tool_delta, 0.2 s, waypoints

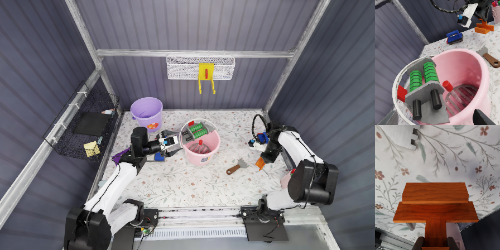R 435 751 388, 16 99 -3, 66 -8 75, 22. L -42 605 410, 88 21 42, 27 50 -82, 74. Camera 878, 1 76 64, 100 -1 0

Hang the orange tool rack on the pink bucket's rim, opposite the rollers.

R543521460484525485478 L515506501501516529501
